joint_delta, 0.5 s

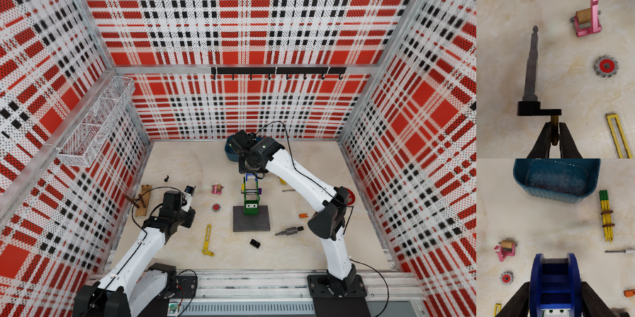R joints 46 121 130 -76 21 40, 380 -2 237, 52 3 -86, 4 -100 -1, 47. L joints -10 56 29 -26 -1 11, 258 260 94, 60 -8 -80, -30 -95 -13, 8. Camera -125 52 895, 64 0 -77, -1 -100 0

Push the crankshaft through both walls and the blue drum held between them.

R500500500500500500487 L631748776314853926492
